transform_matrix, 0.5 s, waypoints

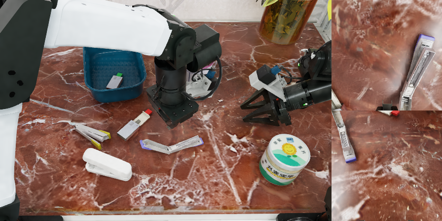R 276 -192 49, 5 85 -53, 100 -6 0, 38. L 229 -7 67, 5 -6 -100, -84 -55 -1, 7. Camera -164 24 571, 65 -2 -76, -1 -100 2
right matrix: 0.034 0.998 0.047 0.276 0.527 -0.058 0.848 -0.192 0.849 -0.004 -0.528 0.049; gripper: 0.038
left matrix: 0.546 -0.836 0.048 0.229 -0.834 -0.549 -0.059 -0.007 0.076 -0.008 -0.997 0.067; gripper: 0.007

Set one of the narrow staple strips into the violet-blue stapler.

right matrix: 0.033 0.998 0.047 0.276 0.527 -0.057 0.848 -0.192 0.849 -0.003 -0.528 0.049
left matrix: 0.426 -0.903 0.056 0.211 -0.894 -0.430 -0.130 -0.030 0.142 0.005 -0.990 0.061; gripper: 0.004
